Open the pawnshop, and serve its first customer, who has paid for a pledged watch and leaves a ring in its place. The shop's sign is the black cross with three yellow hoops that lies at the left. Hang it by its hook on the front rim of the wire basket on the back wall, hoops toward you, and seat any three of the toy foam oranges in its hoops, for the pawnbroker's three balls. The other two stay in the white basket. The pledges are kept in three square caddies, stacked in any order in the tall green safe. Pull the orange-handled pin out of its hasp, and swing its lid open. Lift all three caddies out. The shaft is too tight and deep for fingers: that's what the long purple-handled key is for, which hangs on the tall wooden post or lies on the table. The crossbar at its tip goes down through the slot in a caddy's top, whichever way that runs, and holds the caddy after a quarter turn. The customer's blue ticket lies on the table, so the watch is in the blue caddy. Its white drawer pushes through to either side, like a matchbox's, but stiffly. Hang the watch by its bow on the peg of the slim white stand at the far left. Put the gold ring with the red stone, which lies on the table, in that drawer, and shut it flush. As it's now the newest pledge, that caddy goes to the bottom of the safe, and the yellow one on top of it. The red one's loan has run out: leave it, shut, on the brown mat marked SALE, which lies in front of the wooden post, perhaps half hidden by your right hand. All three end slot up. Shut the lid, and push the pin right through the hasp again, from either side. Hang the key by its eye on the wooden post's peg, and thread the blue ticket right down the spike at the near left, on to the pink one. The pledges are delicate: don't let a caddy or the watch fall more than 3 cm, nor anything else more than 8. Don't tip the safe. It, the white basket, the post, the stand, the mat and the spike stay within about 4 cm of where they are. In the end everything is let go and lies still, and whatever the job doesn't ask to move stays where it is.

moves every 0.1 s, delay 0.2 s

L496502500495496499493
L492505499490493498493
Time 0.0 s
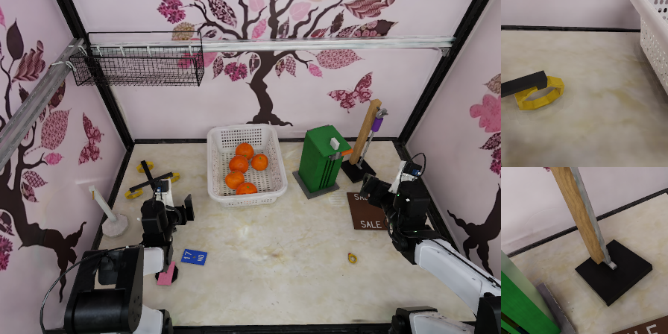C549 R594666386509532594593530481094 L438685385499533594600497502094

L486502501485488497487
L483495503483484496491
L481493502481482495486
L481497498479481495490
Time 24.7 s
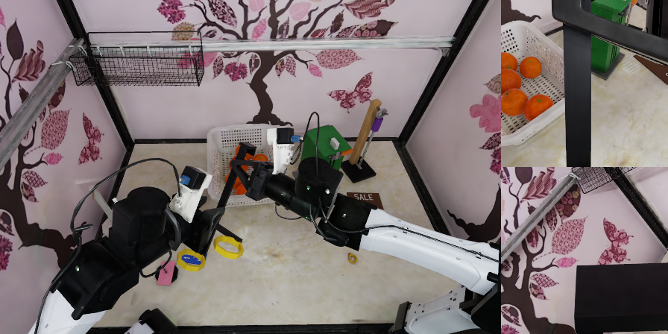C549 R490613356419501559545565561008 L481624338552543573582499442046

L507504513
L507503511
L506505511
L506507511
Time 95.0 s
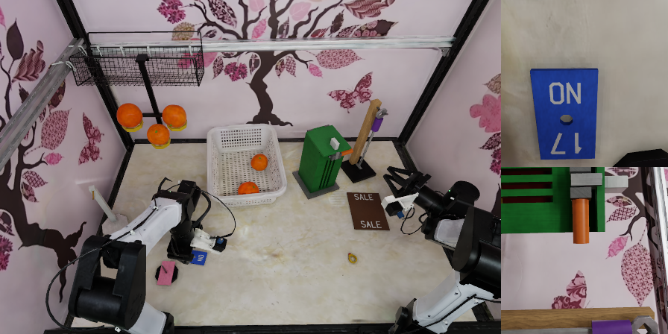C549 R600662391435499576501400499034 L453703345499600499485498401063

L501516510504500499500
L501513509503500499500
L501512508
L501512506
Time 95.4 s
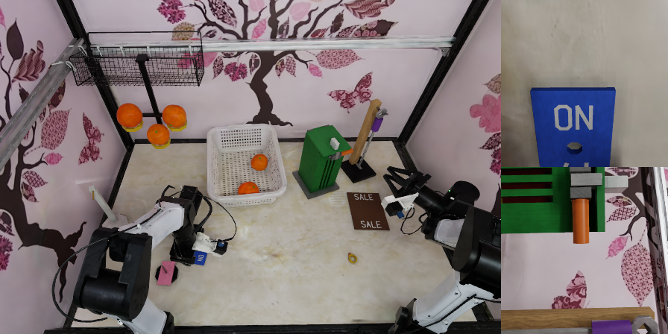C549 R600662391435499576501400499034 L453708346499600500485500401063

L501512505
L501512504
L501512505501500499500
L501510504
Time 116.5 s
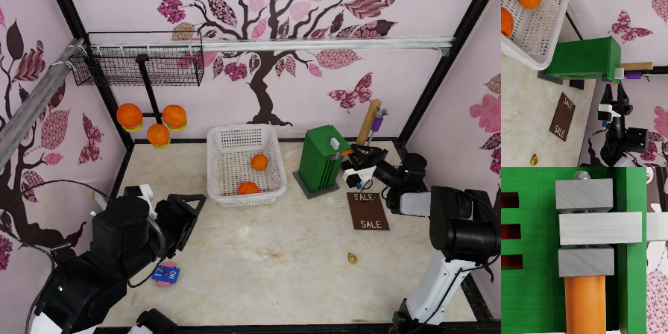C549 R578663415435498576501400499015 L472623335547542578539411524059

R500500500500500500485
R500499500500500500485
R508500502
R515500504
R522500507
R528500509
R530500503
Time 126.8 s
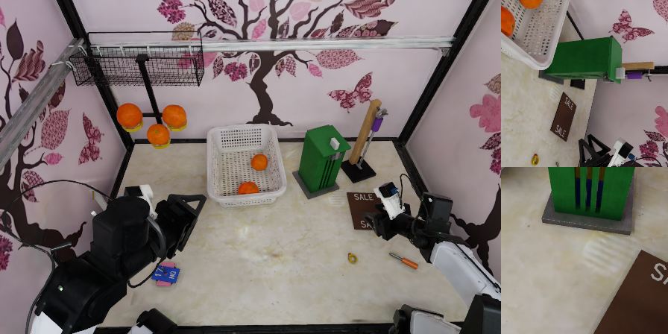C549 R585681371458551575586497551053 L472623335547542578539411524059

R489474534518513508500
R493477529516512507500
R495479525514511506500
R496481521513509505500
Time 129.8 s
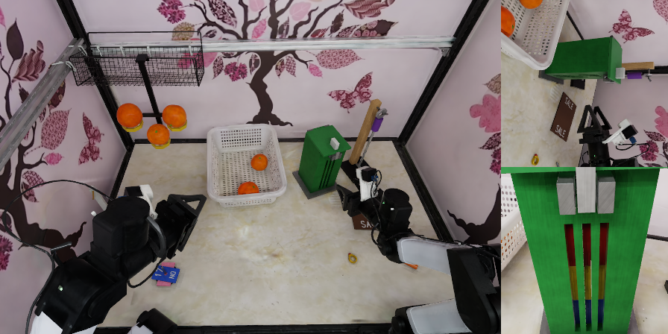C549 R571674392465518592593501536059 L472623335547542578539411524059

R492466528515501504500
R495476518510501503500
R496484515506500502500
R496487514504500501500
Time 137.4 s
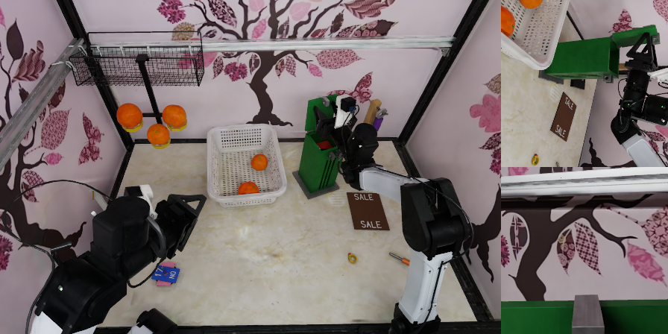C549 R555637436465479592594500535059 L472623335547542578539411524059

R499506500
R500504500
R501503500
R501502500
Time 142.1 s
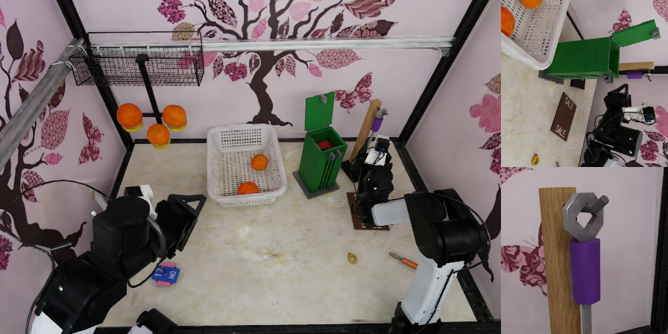C549 R596658416532483593595500468048 L472623335547542578539411524059

R499498500
hold
hold
hold
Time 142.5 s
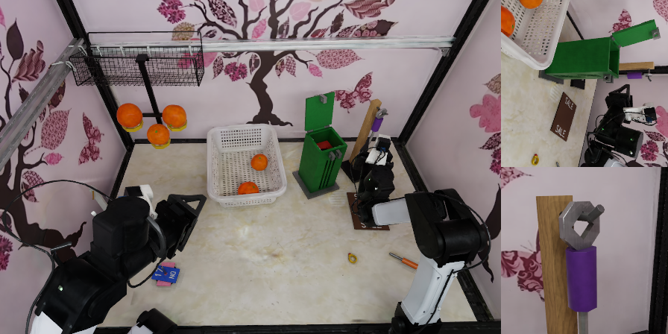C549 R596657416532482593595500467048 L472623335547542578539411524059

R502499510499501500495
R505498519499502500495
R509498530498503500495
R512508534495504500500
R510516526493503499500
R508518523493503500500
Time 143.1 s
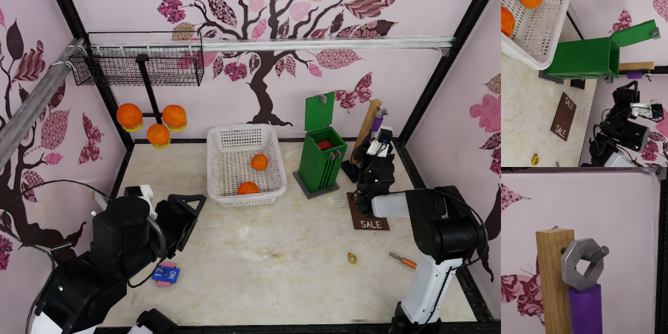C549 R598650424534477591594503465041 L472623335547542578539411524059

R507516521493502500500
R507513522494502500500
R506514516494502500500
R505515513494501500493
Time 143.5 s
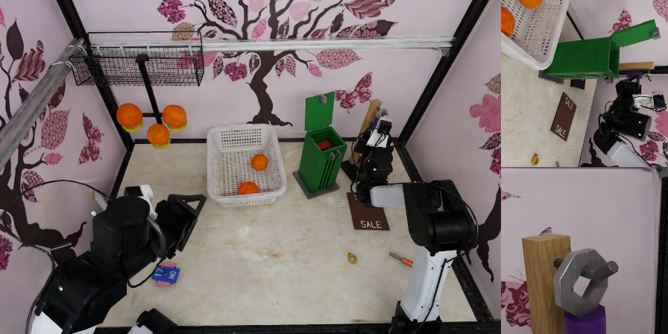C549 R600650430537478591593502463041 L472623335547542578539411524059

R503516512494500500493
R503514513495500500500
R503514510495500500500
R503515510495500500495
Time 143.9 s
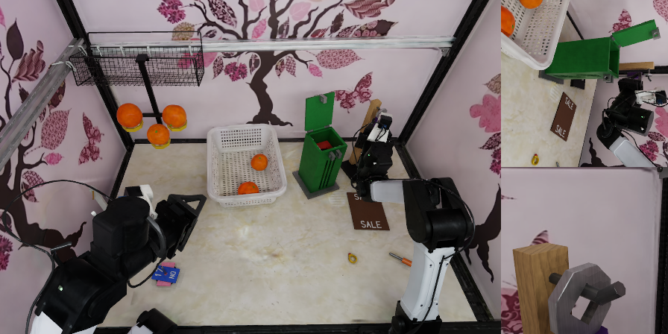C549 R602649433538479590592502462034 L472623335547542578539411524059

R503515510495500500495
R504514512496500500500
R503514511496500500500
R502515508495499500500
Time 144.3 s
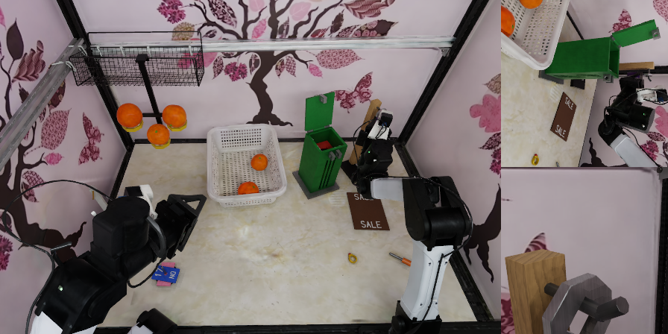C549 R603649435538479590592502461030 L472623335547542578539411524059

R501514506495499500500
R501514505495499500500
R500513504496499500500
R500513504496499500500
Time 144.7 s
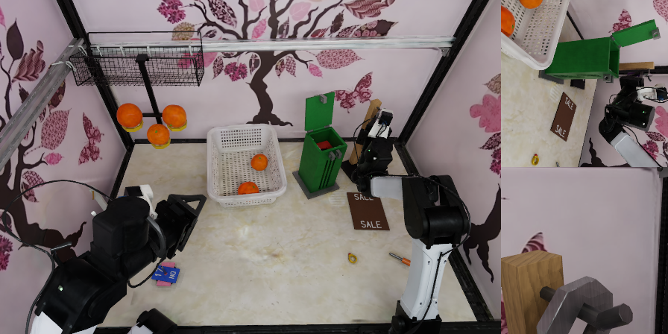C549 R603650436539479590592502461030 L472623335547542578539411524059

R500513504496499500500
R500512504496499500500
R500510503
R499505502
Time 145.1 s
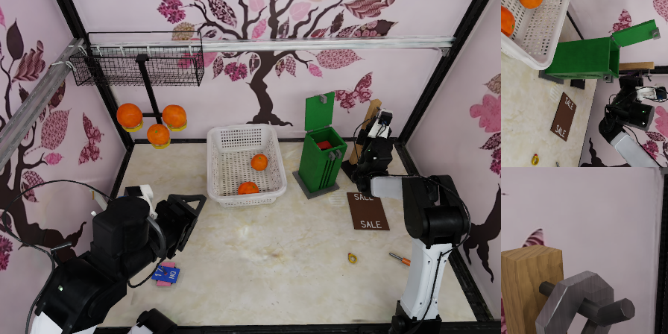C549 R603651437538481590592501461030 L472623335547542578539411524059

hold
hold
hold
hold
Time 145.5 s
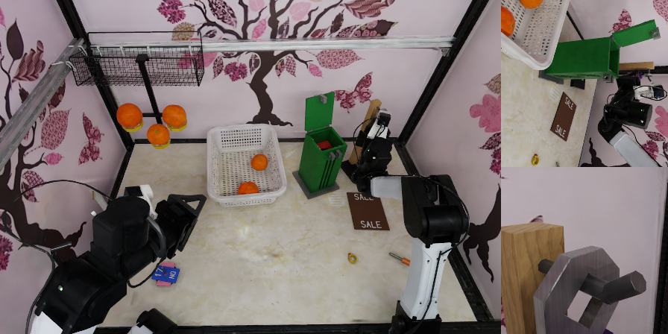C549 R603653437538483591592500462030 L472623335547542578539411524059

hold
R500499499501500500470
R500499499501500500470
R500499499501500501477
R500499499501500501477
R500499499501501500477
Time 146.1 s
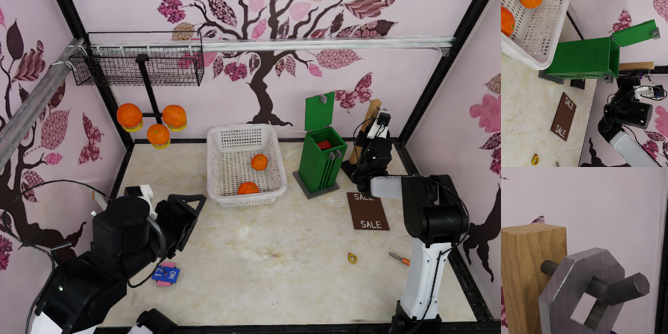C549 R603653437537483591592500462024 L472623335547542578539411524059

R500497499500501500490
R500495498499501501490
R501494494
R502492490500500500490
R504490486
R506487481
R509482476
R510477473
R511466469499500501490
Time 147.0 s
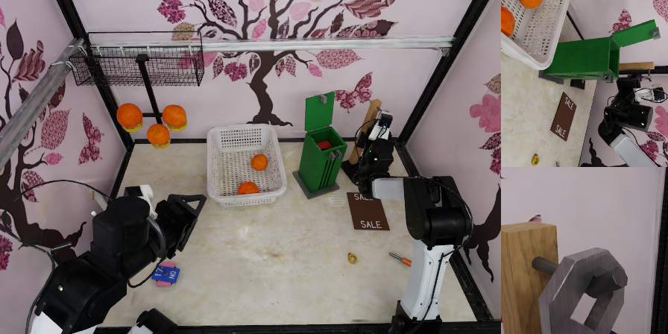C549 R604652434537484591592500462024 L472623335547542578539411524059

R512457468
R509442468499497500490
R506434469500493500490
R497434476498485500490
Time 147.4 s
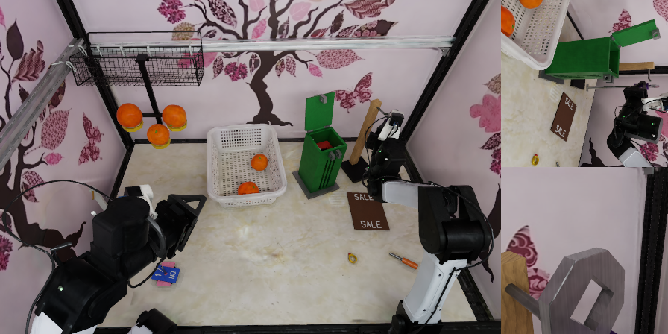C549 R608642426538485591592500461024 L472623335547542578539411524059

R491436483497480500490
R484434490497475500490
R479431492497472500490
R475433491497470500490
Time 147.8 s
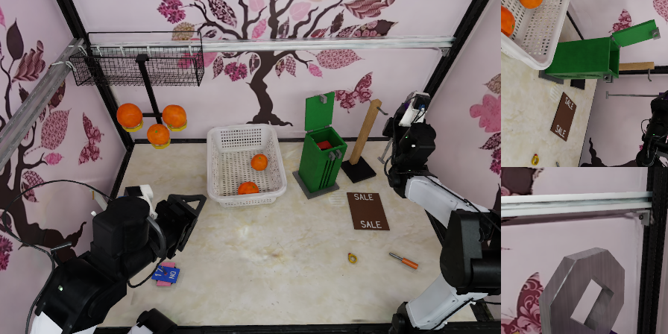C549 R609620421526484595597500474024 L472623335547542578539411524059

R473437489498469500490
R468451489498469500490
R464462489498469500490
R458477492498470499490
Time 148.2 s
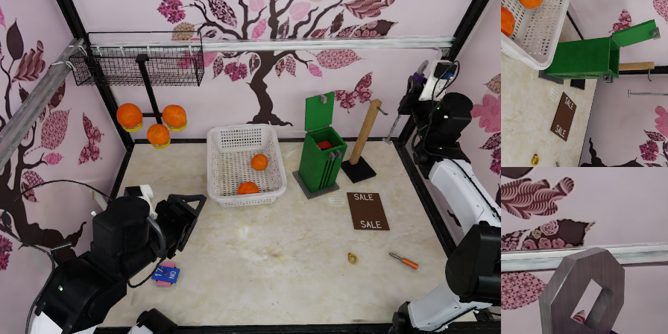C549 R605599421500482598600500500024 L472623335547542578539411524059

R455488495499470499490
R454499499498470499490
R454503501498470500490
R454499500499470500490
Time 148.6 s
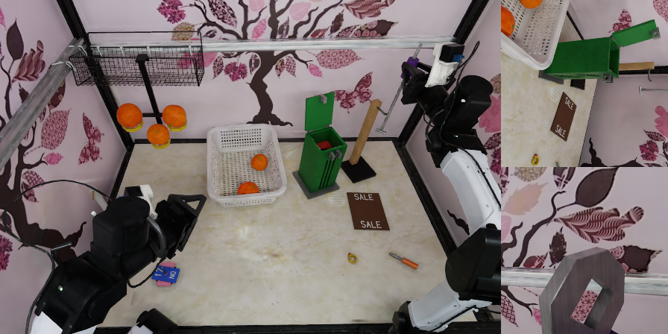C549 R594593420473482595596500528024 L472623335547542578539411524059

R454493496501471500490
R452489494502470499490
R451488492503470499490
R452488492503470499490
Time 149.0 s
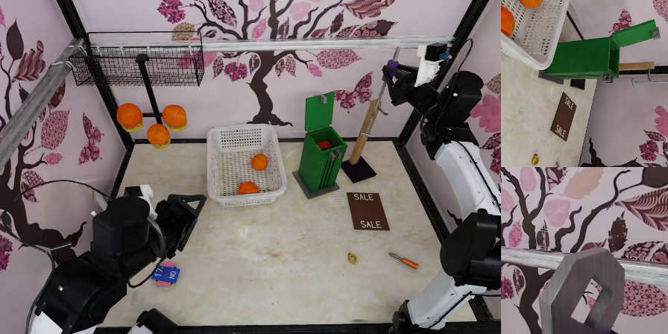C549 R584596423449485585585502552024 L472623335547542578539411524059

R453490492503471499490
R454491493502471500490
R455492492502471500490
R467493491502479500490
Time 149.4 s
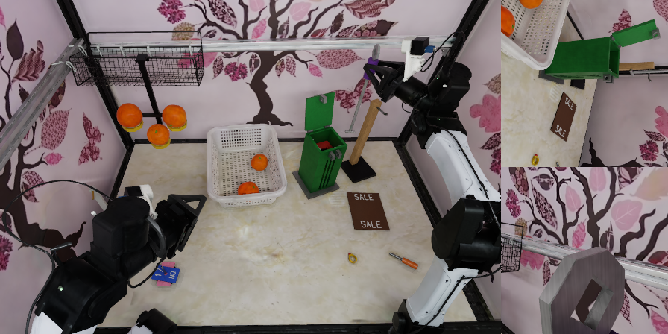C549 R571595424427485567567502574024 L472623335547542578539411524059

R471494490502481499490
R474494490502483499490
R475492492503484500490
R480499493501488500490
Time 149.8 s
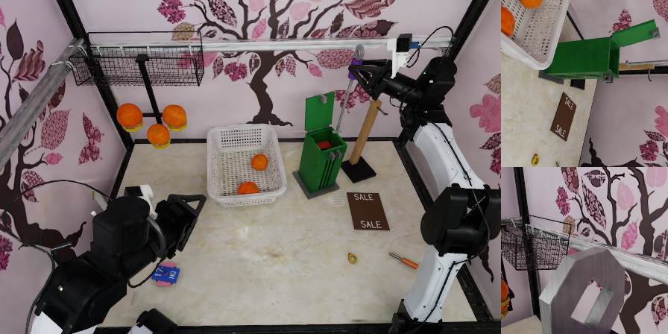C549 R563595425415484551551501586024 L472623335547542578539411524059

R486505494500492500490
R492505495500496500490
R493505496
R494509498
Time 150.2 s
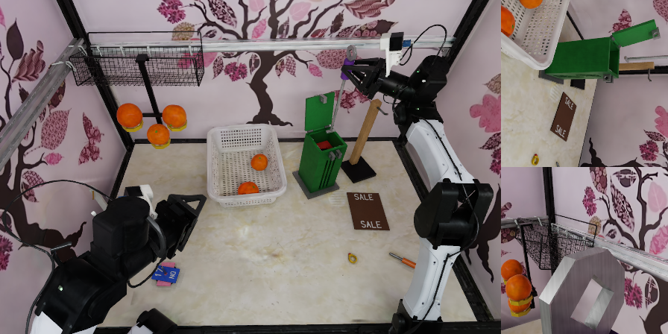C549 R559595424411484542543500590024 L472623335547542578539411524059

R493511499
R493510498
R493506497
R494502496
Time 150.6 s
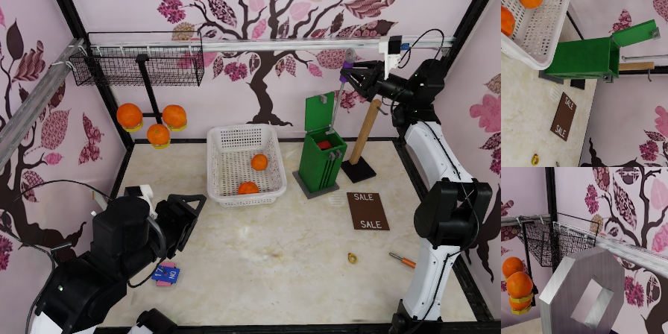C549 R559598425411484542542500591024 L472623335547542578539411524059

R494499496
R495499496
R495498496
R497496496
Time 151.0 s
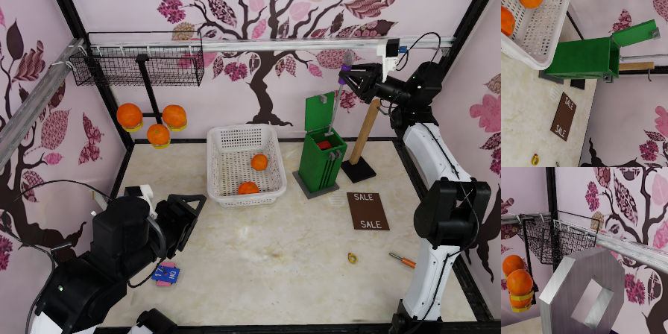C549 R558600425410484541542501591024 L472623335547542578539411524059

R499494496
R500494496
R501493496
R501493497
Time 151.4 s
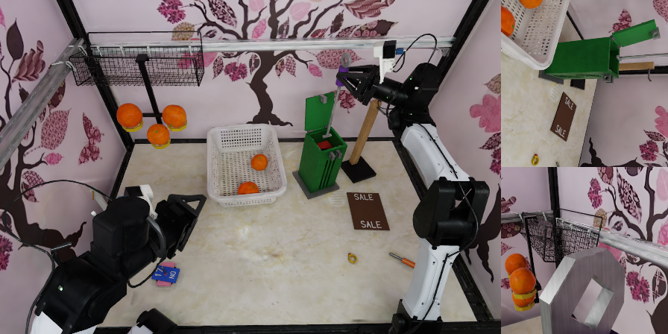C549 R557601425410484541541502591024 L472623335547542578539411524059

R501493497
R501496499
R501498500
hold
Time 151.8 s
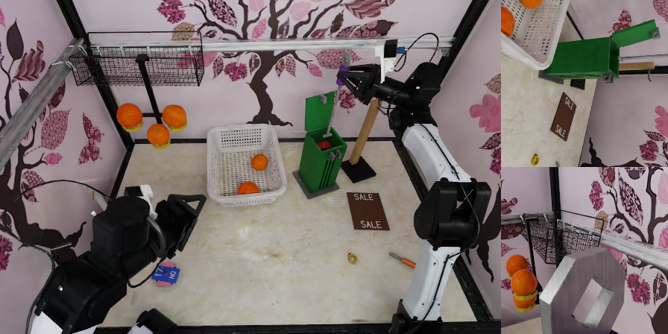C549 R557599423410484541541500591024 L472623335547542578539411524059

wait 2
R501509501501498500490
R501517500
R501525500501497500490
R502529499501497500490
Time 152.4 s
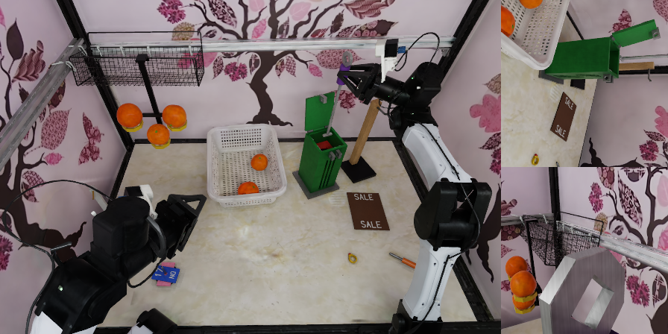C549 R557600423410483541542500591024 L472623335547542578539411524059

R502523497503497499490
R501515497503497499490
R500512496503498499490
R501512497502498499490
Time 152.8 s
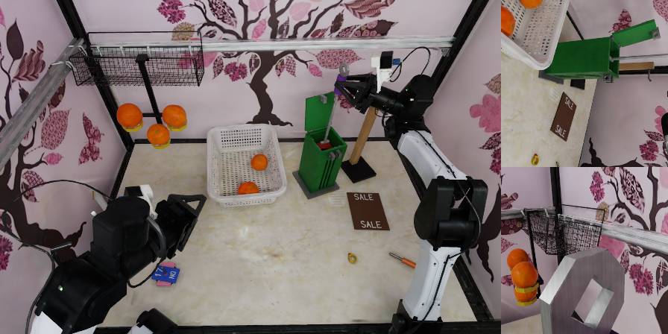C549 R557607424410483540540501592024 L472623335547542578539411524059

R501515498
R501513497
R501512497
R501513497
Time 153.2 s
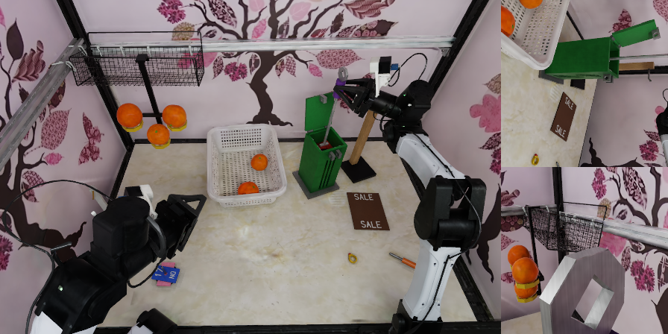C549 R557610423410483539540501592024 L472623335547542578539411524059

R501510496
R501507497
R501504497
R501503497
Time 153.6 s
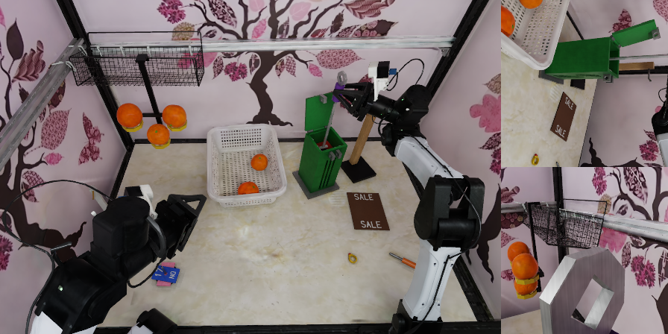C549 R557613423410483539540501592024 L472623335547542578539411524059

R501503497
R501503497
R501503498
R502503499
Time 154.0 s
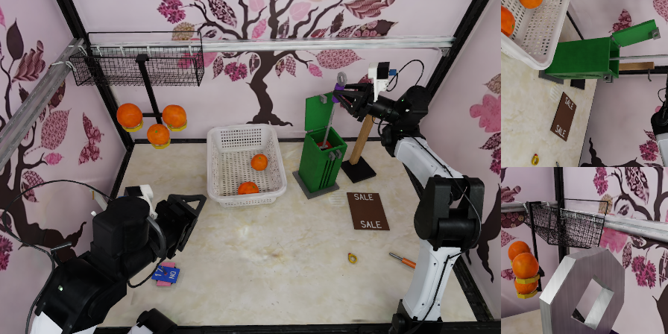C549 R557613423409483539539500592024 L472623335547542578539411524059

R502502500
R502502501
R502501501
R501501501
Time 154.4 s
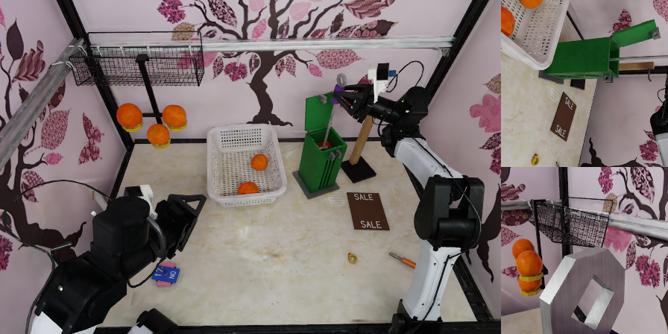C549 R557613422409483537538499592024 L472623335547542578539411524059

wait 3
R500505503
R501509505498500500490
R501510506
R501512507
R500515508497500500490
R500518510496500500490
R500520511495500500490
R500522512495500500490
R500522512495500500490
R500522512495500500490
R500520511495500500490
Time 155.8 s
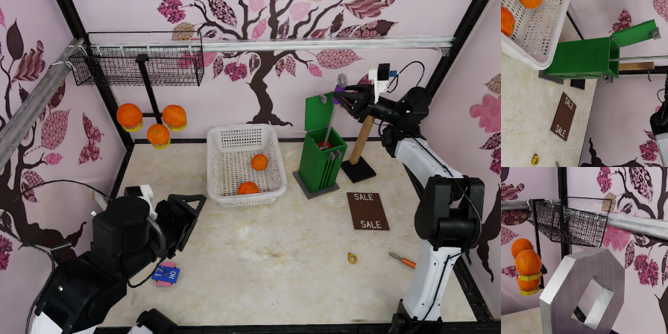C549 R557614422409483538538499592024 L472623335547542578539411524059

R500519510496500500490
R500516509496500500490
R500510505
R500502502
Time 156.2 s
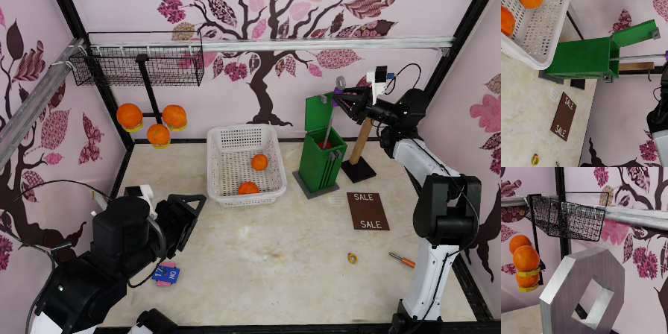C549 R557619425409484538538503592024 L472623335547542578539411524059

R500498499
R500498499
R500498499
R500498499
R500498499
R500498499
R500498499
R500498499
R500498499
R500498500502506500490
R500498501503511500490
R501498500503519500490
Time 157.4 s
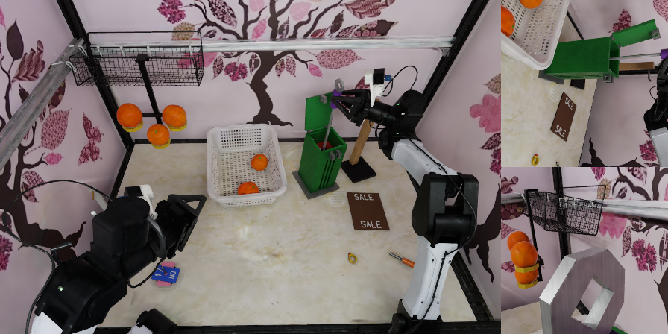C549 R557620425409485539539504592024 L472623335547542578539411524059

R502498499504524500490
R501499500504527499490
R500499502503528499490
R501499503502529500490
